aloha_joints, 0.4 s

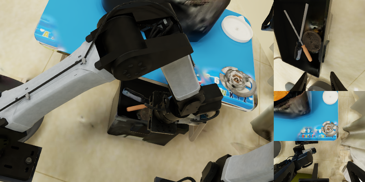R joints -12 77 97 -84 -5 -11, 276 -273 580, 45 0 -89, -1 -100 0, 95. L joints -63 134 80 -27 -21 20, 251 -131 201, 39 3 -92, -91 -15 -39, 43. Camera -297 109 988, 61 -18 -77, 12 -94 31
[-1.099, 2.337, 1.404, -0.475, -0.358, 0.343, 0.45, -0.207, 1.349, 1.693, -1.462, -0.090, -0.186, 1.00]

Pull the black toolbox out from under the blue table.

[-1.105, 2.444, 1.503, -0.472, -0.382, 0.444, 0.44, -0.207, 1.349, 1.693, -1.462, -0.090, -0.186, 1.00]
